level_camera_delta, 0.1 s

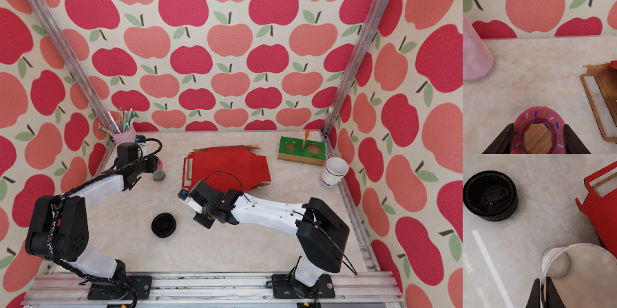R -123 746 357, -44 84 33, 46 -11 88, 5. L -357 725 591, 5 59 81, 100 0 -7, 47. Camera 861, -1 76 65, 100 2 0

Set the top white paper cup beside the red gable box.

R500501499500501500495 L500500500500500500499
